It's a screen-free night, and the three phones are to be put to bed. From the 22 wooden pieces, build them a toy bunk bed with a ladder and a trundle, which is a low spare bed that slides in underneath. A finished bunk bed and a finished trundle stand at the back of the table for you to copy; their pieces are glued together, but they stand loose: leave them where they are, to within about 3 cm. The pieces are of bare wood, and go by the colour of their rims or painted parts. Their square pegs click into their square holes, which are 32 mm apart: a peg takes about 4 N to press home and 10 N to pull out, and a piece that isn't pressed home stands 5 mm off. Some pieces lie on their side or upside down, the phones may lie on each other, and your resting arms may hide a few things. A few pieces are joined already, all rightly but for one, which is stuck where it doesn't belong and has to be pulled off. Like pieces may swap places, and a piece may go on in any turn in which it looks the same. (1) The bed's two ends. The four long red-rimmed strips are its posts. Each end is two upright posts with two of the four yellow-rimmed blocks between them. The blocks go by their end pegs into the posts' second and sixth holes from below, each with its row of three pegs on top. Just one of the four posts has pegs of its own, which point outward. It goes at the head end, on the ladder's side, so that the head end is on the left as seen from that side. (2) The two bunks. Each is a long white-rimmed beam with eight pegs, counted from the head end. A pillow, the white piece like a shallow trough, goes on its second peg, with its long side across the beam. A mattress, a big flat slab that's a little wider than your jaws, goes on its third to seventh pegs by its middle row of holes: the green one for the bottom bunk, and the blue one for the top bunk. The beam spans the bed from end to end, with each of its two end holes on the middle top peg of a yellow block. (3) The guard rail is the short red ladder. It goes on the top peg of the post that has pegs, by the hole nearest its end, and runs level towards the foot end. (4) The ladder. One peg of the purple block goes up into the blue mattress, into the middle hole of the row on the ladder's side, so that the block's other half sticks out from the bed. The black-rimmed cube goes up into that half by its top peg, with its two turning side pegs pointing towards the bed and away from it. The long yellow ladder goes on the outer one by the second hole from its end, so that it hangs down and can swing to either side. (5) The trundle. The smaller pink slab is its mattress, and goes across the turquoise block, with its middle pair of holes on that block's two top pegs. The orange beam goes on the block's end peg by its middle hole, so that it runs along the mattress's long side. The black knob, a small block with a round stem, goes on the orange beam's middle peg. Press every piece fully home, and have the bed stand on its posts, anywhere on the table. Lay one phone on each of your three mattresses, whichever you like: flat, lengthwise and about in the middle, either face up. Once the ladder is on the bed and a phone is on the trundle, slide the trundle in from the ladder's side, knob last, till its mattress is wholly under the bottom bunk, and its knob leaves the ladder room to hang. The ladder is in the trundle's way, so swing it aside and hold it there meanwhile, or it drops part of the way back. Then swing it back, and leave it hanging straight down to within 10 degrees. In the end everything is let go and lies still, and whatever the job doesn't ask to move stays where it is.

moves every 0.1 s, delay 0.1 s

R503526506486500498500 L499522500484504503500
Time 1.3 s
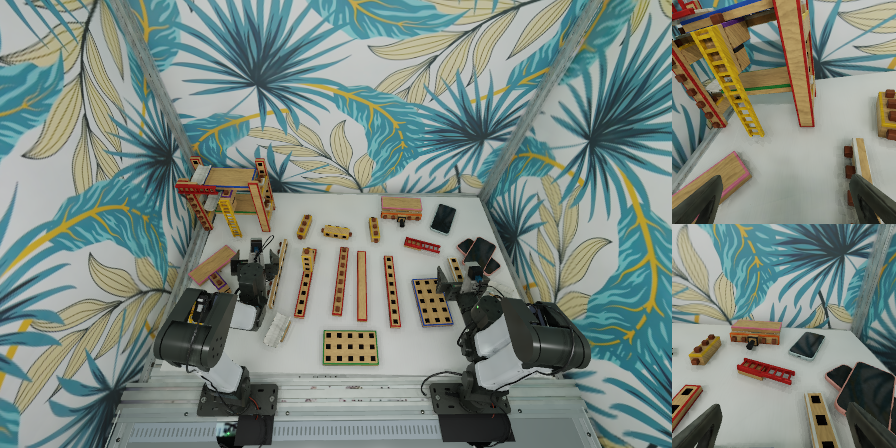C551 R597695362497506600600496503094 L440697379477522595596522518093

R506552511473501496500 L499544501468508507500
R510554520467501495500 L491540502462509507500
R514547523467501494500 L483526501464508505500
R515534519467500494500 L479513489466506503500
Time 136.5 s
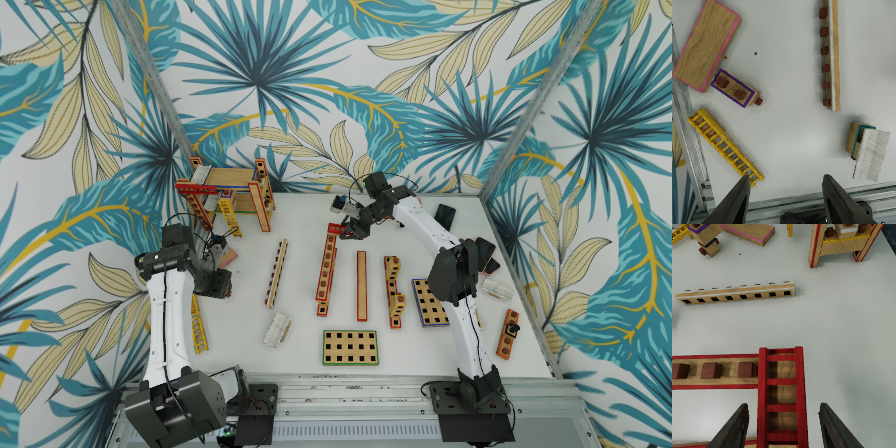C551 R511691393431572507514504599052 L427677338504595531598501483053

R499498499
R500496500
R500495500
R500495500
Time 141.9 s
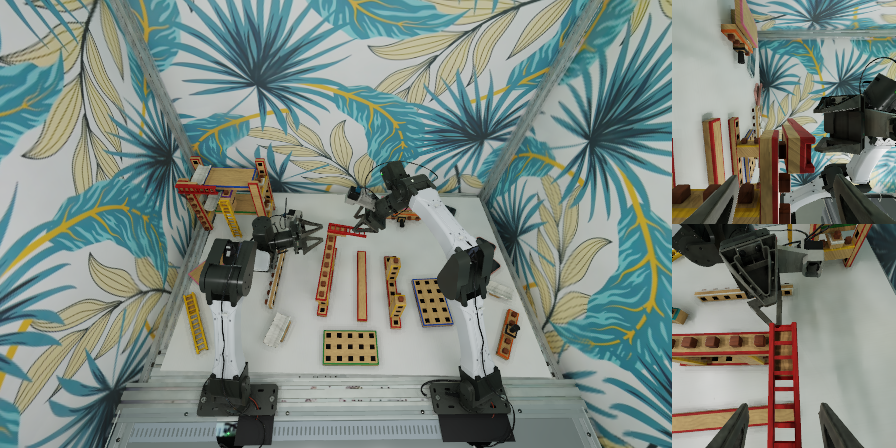C551 R521680392431572507514504599052 L495692392598502522503400500070

R500498500
R500498500
R500498500 L506501503499499499500
R500498500 L512501506
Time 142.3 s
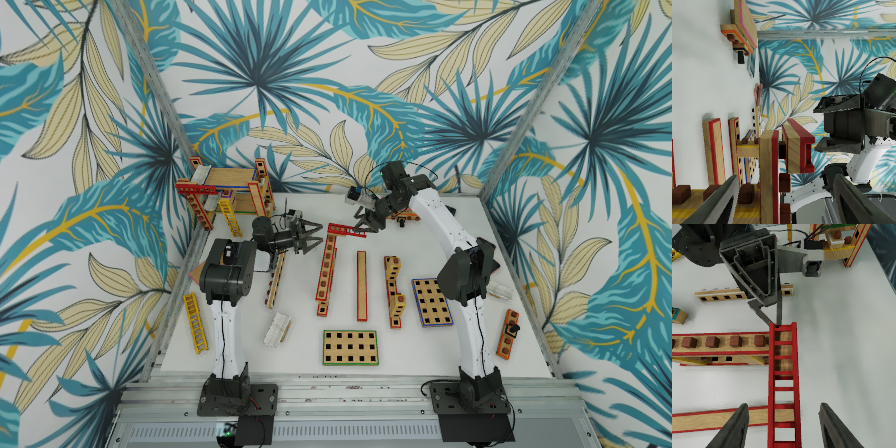C551 R521680392431572507514504599052 L495692392598502522502400500070

R501498500 L512501506
R501498500 L513500505
R500498500 L511499505
R500498500 L511499505
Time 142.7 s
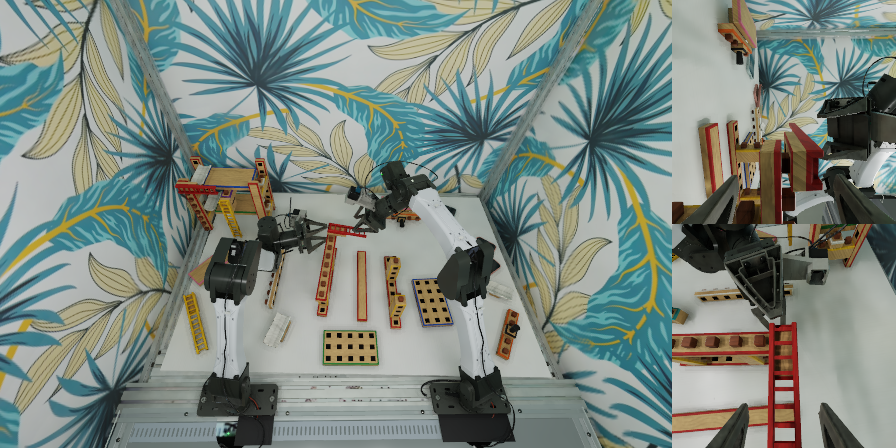C551 R521680392431572507514504599052 L499693393598502522502400499070

R500498500 L508500504
L507501503497499499500
L506501502497499500500
L508500502
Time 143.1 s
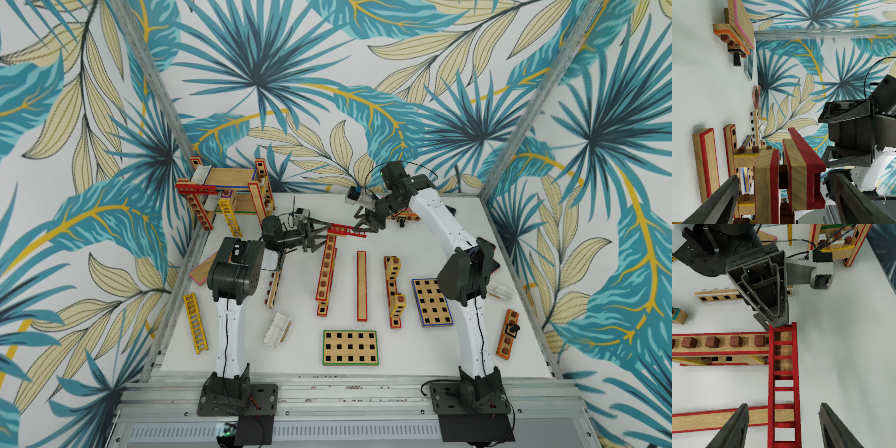C551 R521680392431572507514504599052 L502693394597502522502400499070

L510499501498501500500
L509499501
L506501502
L502503501497500500500
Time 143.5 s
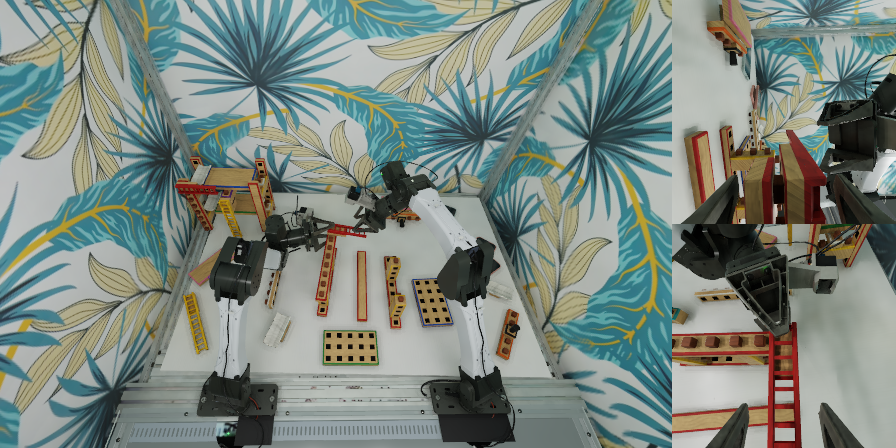C551 R521680392431572507514504599052 L505692394598501521501400497070

L500504501496500500500
L500504501497500500500
L500503501497500500500
L500502501497500500500
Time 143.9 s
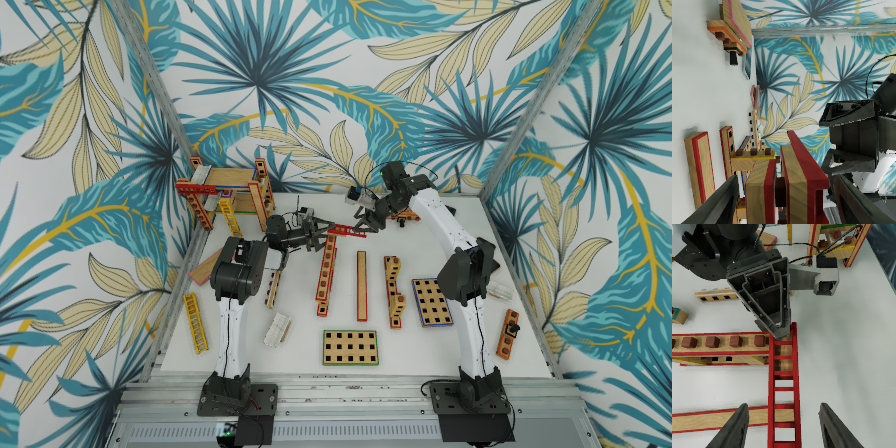C551 R521680392431572507514504599052 L505692394598501521502400498070

L500501500497500500460
L500501500497500500460
L500500500498500500460
L500501500499499500461
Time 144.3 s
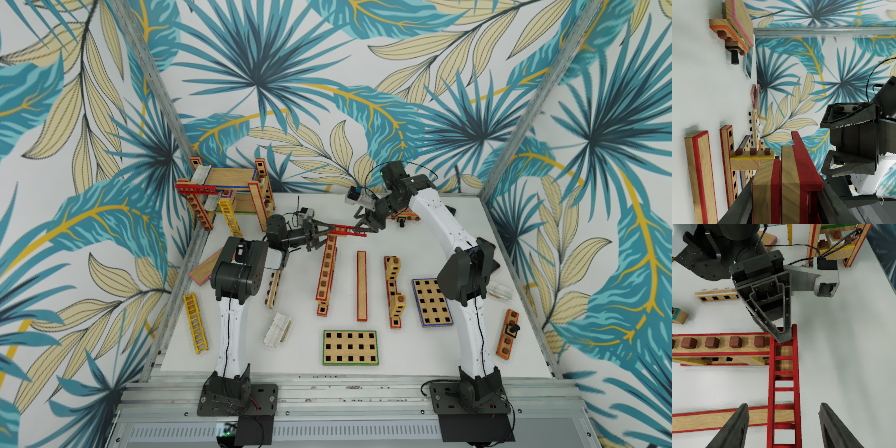C551 R521680392431572507514504599052 L505693394598502521502400501040

L500499500500499500461
L500499500500499500461
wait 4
L500499500500500500523
L500500500500500500523
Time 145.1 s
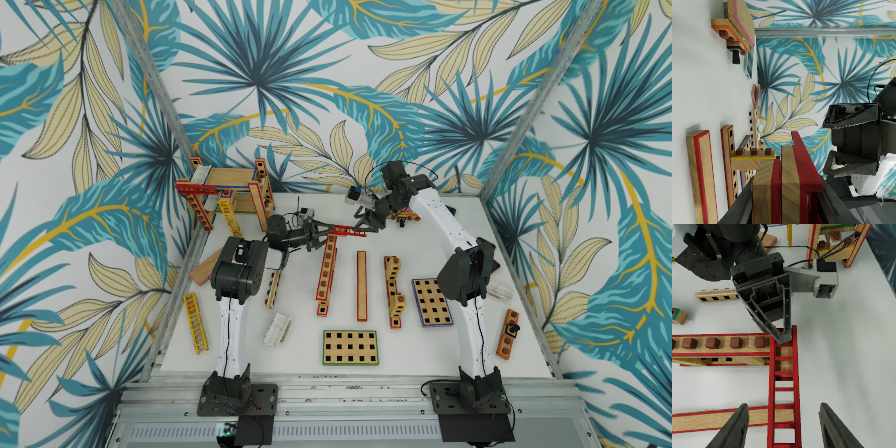C551 R521680392430572507514504599052 L505693395598502521502400501040

L500500500500500500521
L500499498
L500499497
L500500497
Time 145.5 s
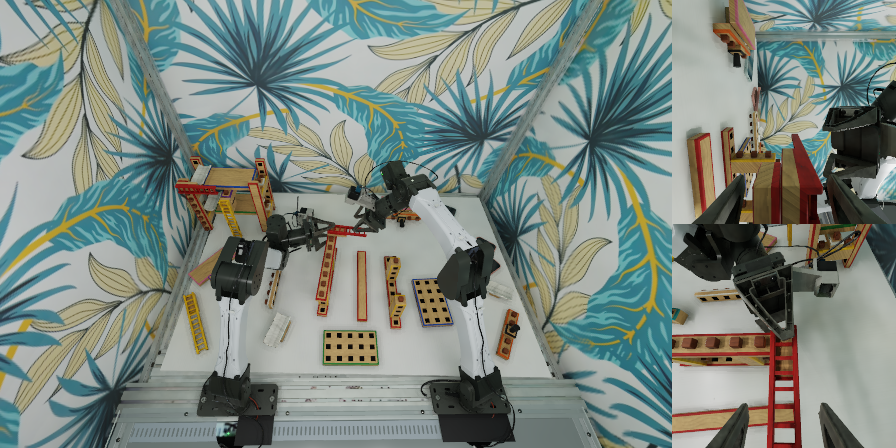C551 R521680392431572507514504599052 L505693395597502522502400501061

L500499497
L500499497
L500499498
hold
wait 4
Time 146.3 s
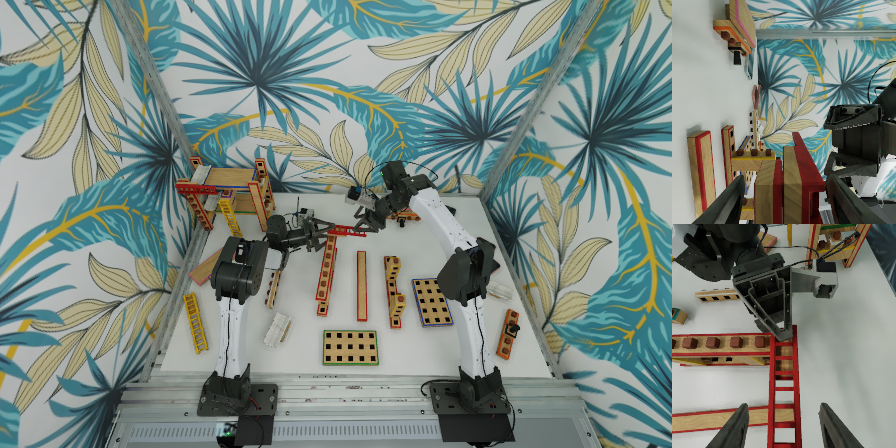C551 R521680392431572507514504599052 L505693395598502521502400501061

hold
L489500496502501500500
L478501492503503501500
L469507490505503504500
L462509492508501506500
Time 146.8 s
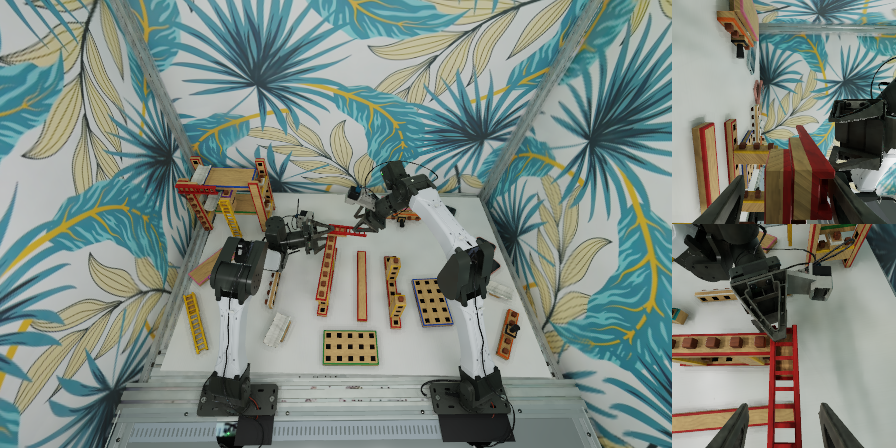C551 R521680392431572507514504599052 L501696392598503519503400502061

L464511494513500509500
L469516493515501511500
L476517491520504512500
L480516488523505513500
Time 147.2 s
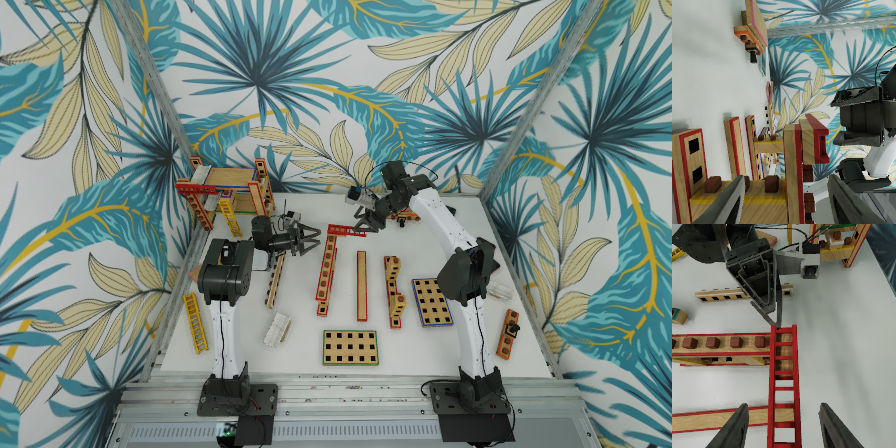C551 R521680392431572507514504599052 L491698391598509520512401489061

L484513483525507513500
L487509481527508513500
L489505479528510512500
L490502480529511511500
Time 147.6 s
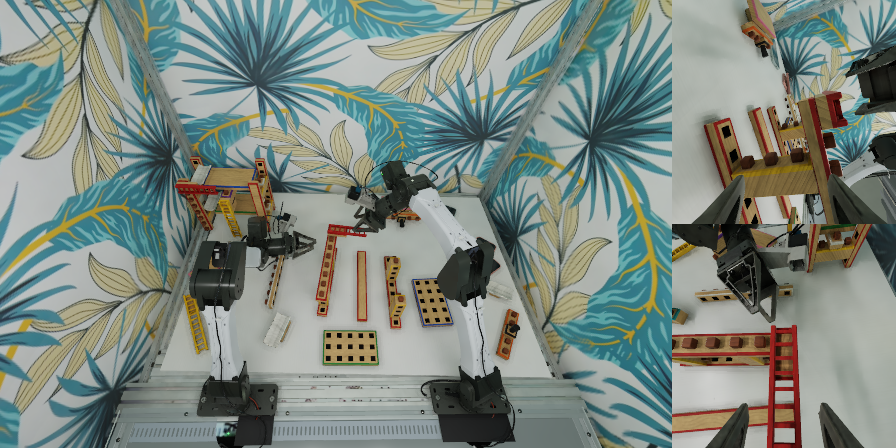C551 R521680392431572507514504599052 L487702386597517517522409466061

L491499481529512509500
L492497481530513508500
L494495482530514507500
L495493484531515506500
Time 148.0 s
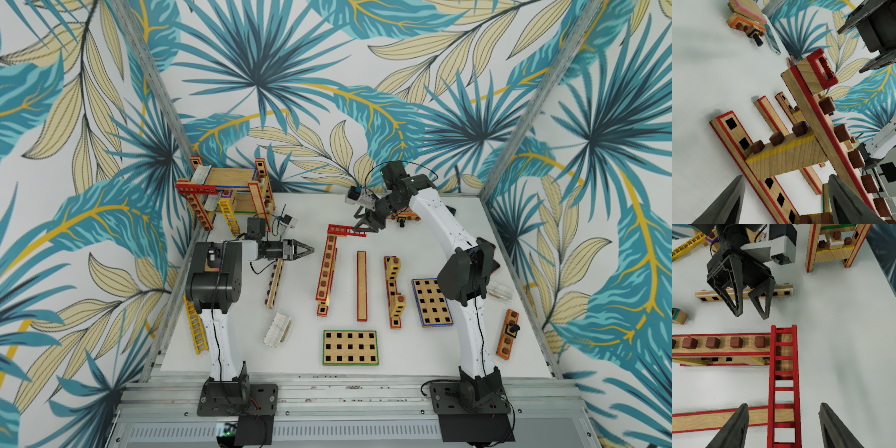C551 R521680392431572507514504599052 L486703382597523511525424440061

L498492485530516505500
L500494486529516504500
L502499488527517503500
L504505490525518503500
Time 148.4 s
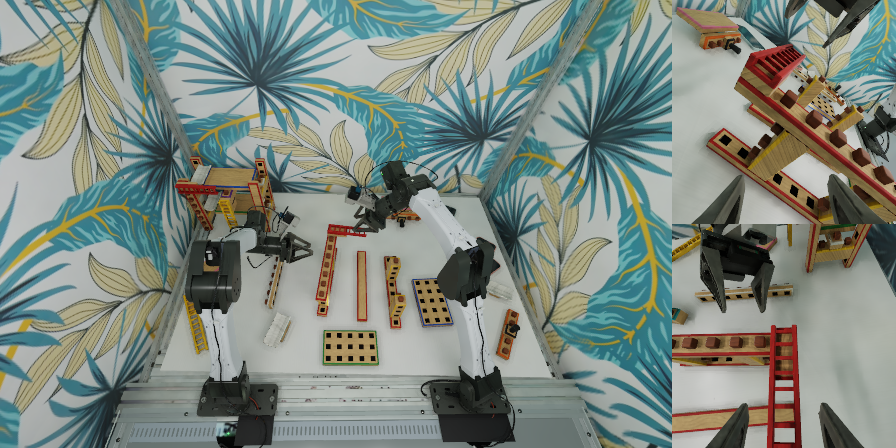C551 R521680392431572507514504599052 L486696381597525505517452414061

L505507495528519502500
L508507496531521501500
L511508497529520500500
L512510497526518499500
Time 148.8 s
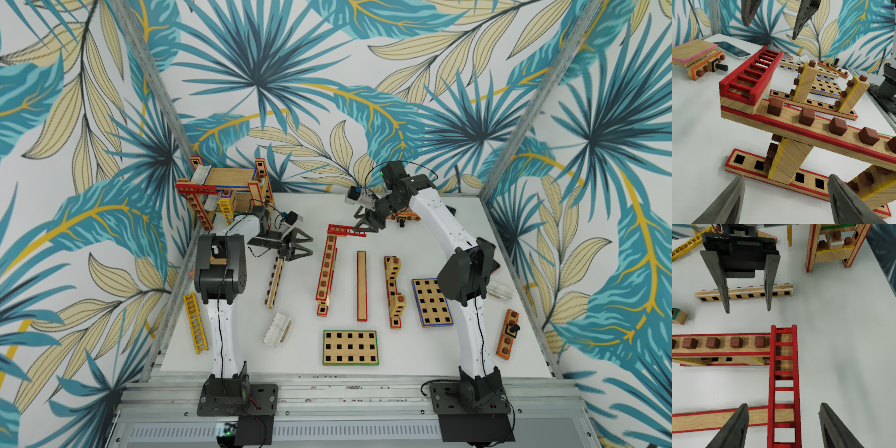C551 R521680392431572507514504599052 L488696384596526496500485401061

L513518497518514499500
L513525501513510499500
L511533495503507500500
L510538489496504500500
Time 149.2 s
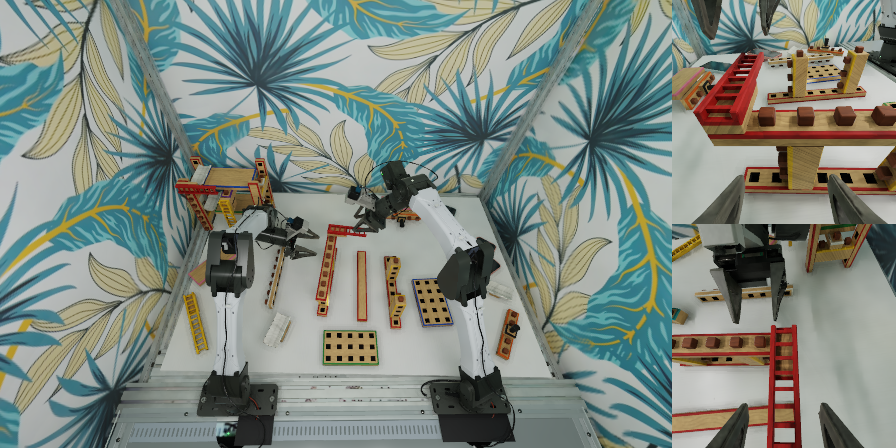C551 R521680392431572507514504599052 L492700385596526490488505401061

L506530489494502501500
L503522491494501501500
L501515496495501500500
L500512497494500500500
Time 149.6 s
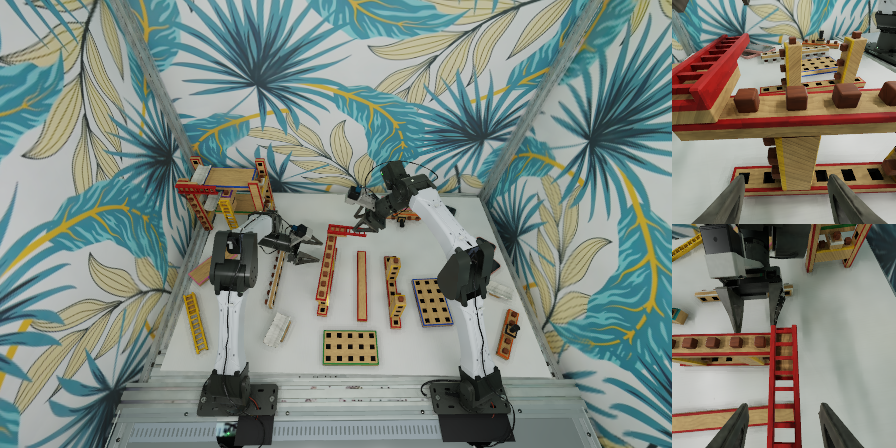C551 R521680392431572507514504599052 L493704383596527488486506401061

L500512496494500500500
L500511496493500500500
L500510496494500500500
L500507497495500500500
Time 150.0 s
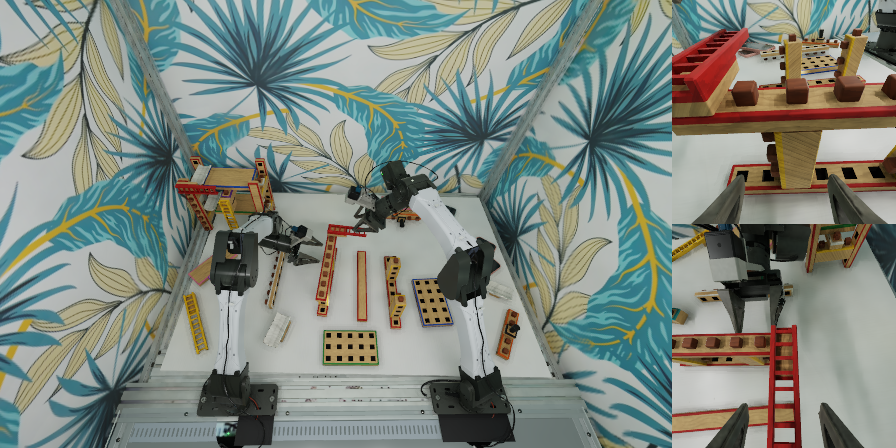C551 R521679392431572507514504599052 L493707383596527487486503401061

L501501498
L501498499
L500497500
L501497500
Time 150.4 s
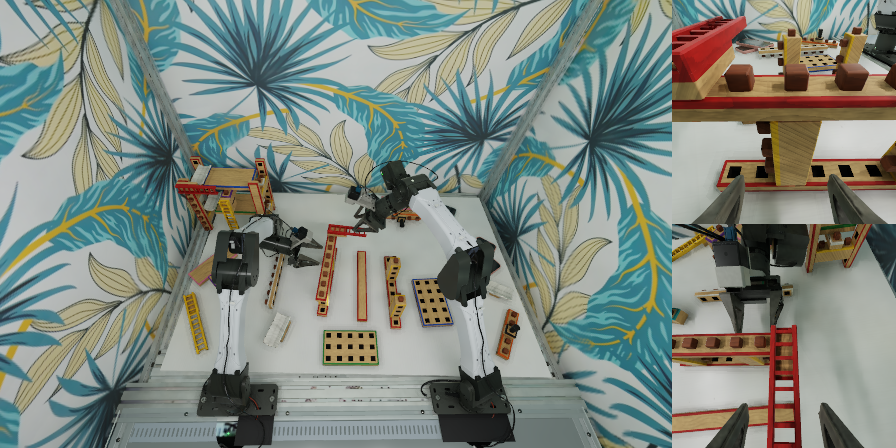C551 R521679392431572507514504599052 L493708382596526487486500401061

L501498500
L501498501
L500498501
L500498501
L500498501
L500498501
L508499506502499499500
L515501510504498499500
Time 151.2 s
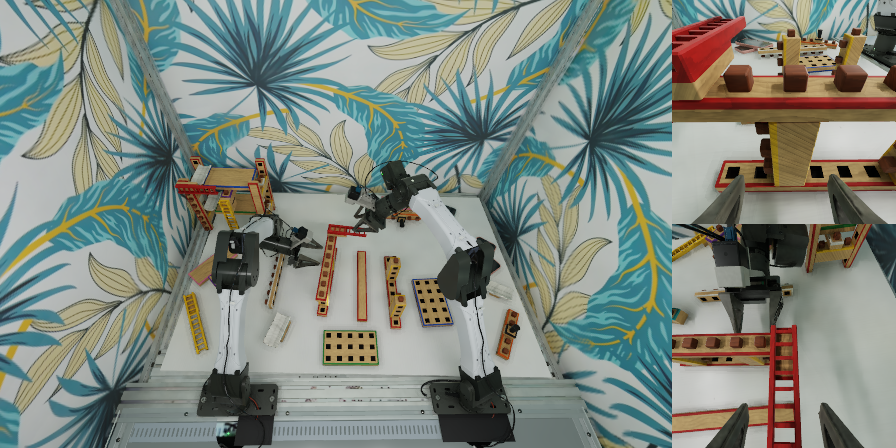C551 R521679392431572507514504599052 L493708382596527487486499401061

L514501510504498499500
L516499506503499499500
L514493506504498498500
L512492504504498498500
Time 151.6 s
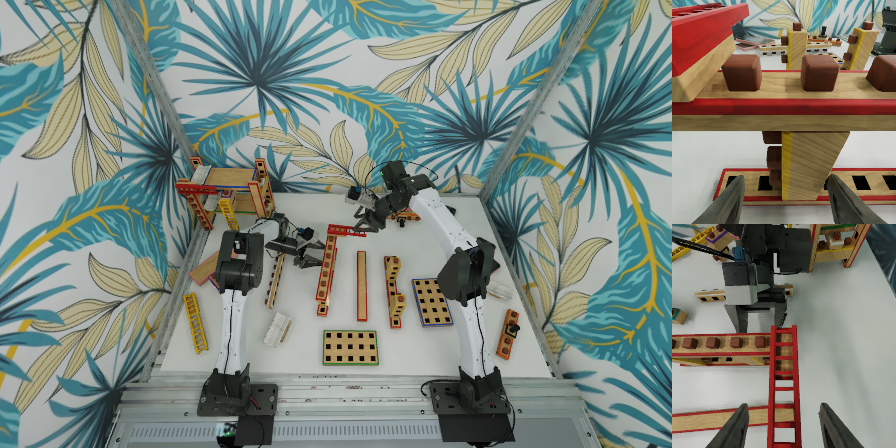C551 R521679392431572507514504599052 L499711383595527487487499401061

L510491500504499498500
L508489500504500498500
L507489498504500498500
L506490496503500498500
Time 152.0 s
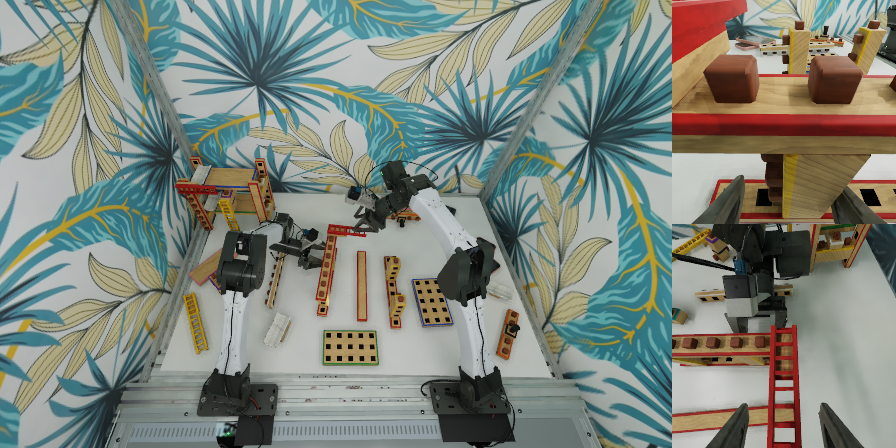C551 R521679392431572507514504599052 L501712383595527487487499401061

L507490495503501498500
L507489496503501498500
L505489497503501498500
L502489498503500498500
